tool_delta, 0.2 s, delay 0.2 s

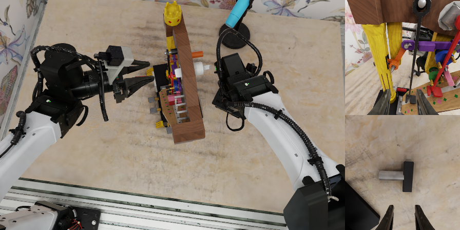R 173 700 218, 11 97 22, 88 1 -47, 29. L -64 524 243, 94 19 29, 30 -1 -95, 35. Camera 764, -1 97 25, 100 1 0

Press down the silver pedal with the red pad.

R500500500500500500500 L444461499505461496501
